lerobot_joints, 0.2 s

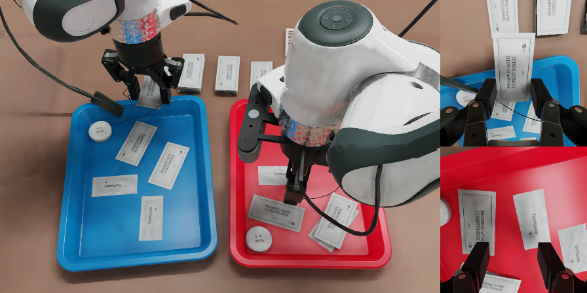R joints 25 17 25 -134 -18 148 -11, 316 -127 46, 0 -2 -100, 97 -24 1, 55. L joints -18 29 -23 -111 19 138 -44, 489 132 70, 5 2 -100, -15 -99 -3, 46. Camera -3 -5 702, 51 1 -86, 0 -100 -1
{"right_j1.pos": 25.1, "right_j2.pos": 17.1, "right_j3.pos": 25.1, "right_j4.pos": -134.4, "right_j5.pos": -18.0, "right_j6.pos": 148.2, "right_j7.pos": -11.1, "right_grip.pos": 67, "left_j1.pos": -17.8, "left_j2.pos": 29.3, "left_j3.pos": -22.5, "left_j4.pos": -110.9, "left_j5.pos": 19.3, "left_j6.pos": 138.5, "left_j7.pos": -44.2, "left_grip.pos": 55}

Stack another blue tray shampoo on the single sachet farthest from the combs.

{"right_j1.pos": 27.0, "right_j2.pos": 16.5, "right_j3.pos": 25.6, "right_j4.pos": -135.1, "right_j5.pos": -16.2, "right_j6.pos": 148.4, "right_j7.pos": -5.6, "right_grip.pos": 68, "left_j1.pos": -16.6, "left_j2.pos": 40.7, "left_j3.pos": -21.0, "left_j4.pos": -94.1, "left_j5.pos": 17.1, "left_j6.pos": 131.3, "left_j7.pos": -39.7, "left_grip.pos": 42}
